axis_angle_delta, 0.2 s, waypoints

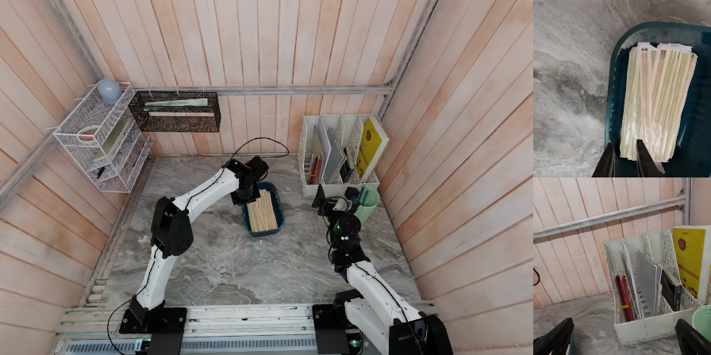R 333 -286 259, 100 -8 4, -7 -97 -21, 91. L 389 19 119, 26 3 -97, 29 -96 4, 20. Camera -122 -53 885, 63 -1 -77, -2 -100 0

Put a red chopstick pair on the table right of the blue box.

right position: 0.0 0.0 0.0
left position: -1.4 -1.2 -0.7; rotation: 0.14 0.97 0.18 7.6; gripper: 2.0
